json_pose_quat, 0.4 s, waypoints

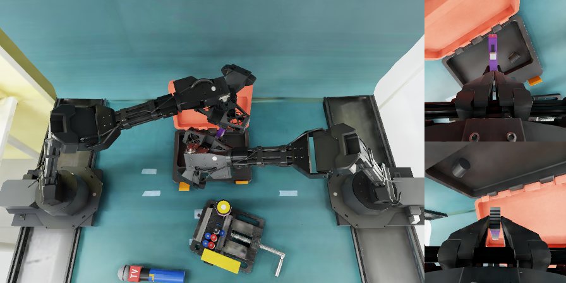R 165 -12 116, 64 -30 -71, 47 88 5, 16. L 179 -25 178, 13 -2 -99, -48 -88 -4, 0. Camera -202 -7 873, 42 1 -91, 0 -100 -2
{"right": {"position": [0.165, -0.012, 0.116], "rotation": [0.374, 0.231, 0.895, -0.071], "gripper": 0.016}, "left": {"position": [0.179, -0.025, 0.178], "rotation": [0.005, -0.967, 0.246, -0.068], "gripper": 0.000}}

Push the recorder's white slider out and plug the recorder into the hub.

{"right": {"rotation": [0.374, 0.230, 0.896, -0.070], "gripper": 0.000}, "left": {"position": [0.181, -0.023, 0.157], "rotation": [0.013, -0.968, 0.243, -0.063]}}
